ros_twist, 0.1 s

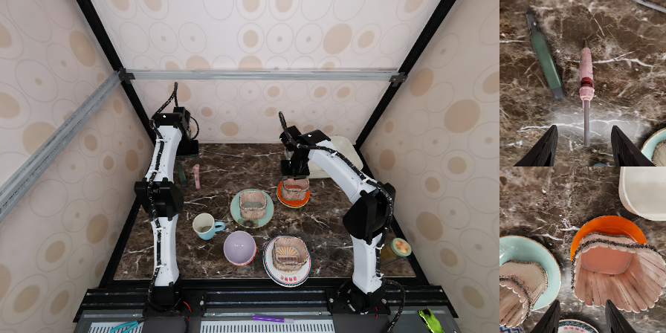R 404 -107 161, 17 6 -98, 6 -100 -5, 44. L 501 312 174, 24 3 -97, 12 -99 -1, 50. Camera -57 66 794, 64 -2 -77, -1 -100 1

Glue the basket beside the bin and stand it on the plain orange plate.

right_twist: {linear: {x: -0.031, y: -0.076, z: 0.076}, angular: {x: 0.04, y: -0.05, z: -0.05}}
right_gripper: {position: 0.044}
left_twist: {linear: {x: 0.000, y: 0.000, z: 0.000}, angular: {x: 0.00, y: 0.00, z: 0.00}}
left_gripper: {position: 0.050}
